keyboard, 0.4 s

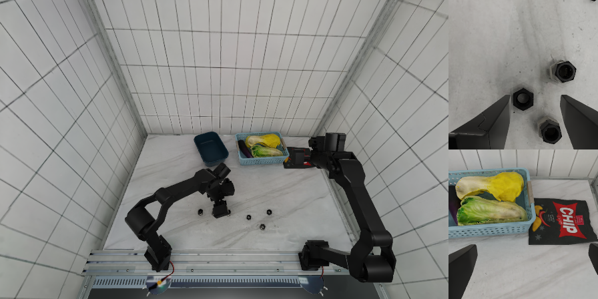R 371 588 494, 0 64 77, 100 -1 1, 86. L 9 807 376, 31 95 5, 21 -2 -98, 38. Camera 880, 2 75 66, 100 -2 0

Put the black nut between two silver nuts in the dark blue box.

L> a3 f17 w3 z2
